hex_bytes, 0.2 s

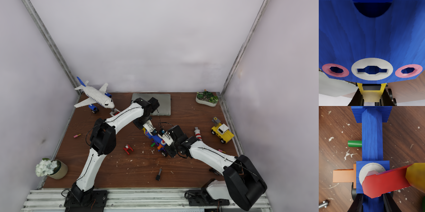R 55 827 365, -37 87 33, 67 0 74, 28. L -111 825 515, -20 96 20, -67 1 -74, 23. Camera 896, 0 78 63, 100 -1 0

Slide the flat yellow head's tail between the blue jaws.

800800800800800800D1F800800800800800800DCB
